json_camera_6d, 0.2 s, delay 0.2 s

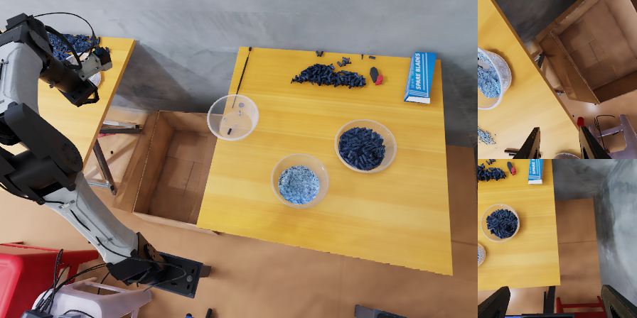R 453 27 373, 22 -11 97, 96 20 -19, 92. L -400 -174 766, 4 12 99, 72 69 -12, 40. Camera 1221, -12 -36 -92
{"right": {"position": [0.453, 0.027, 0.373], "rotation": [0.170, -0.975, -0.146, 0.961, 0.197, -0.195], "gripper": 0.092}, "left": {"position": [-0.400, -0.174, 0.766], "rotation": [0.697, -0.715, 0.058, 0.716, 0.688, -0.119], "gripper": 0.040}}

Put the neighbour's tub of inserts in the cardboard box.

{"right": {"position": [0.453, 0.027, 0.373], "rotation": [0.170, -0.975, -0.146, 0.961, 0.197, -0.195], "gripper": 0.092}, "left": {"position": [-0.443, -0.200, 0.805], "rotation": [0.800, -0.597, 0.065, 0.600, 0.799, -0.044], "gripper": 0.040}}
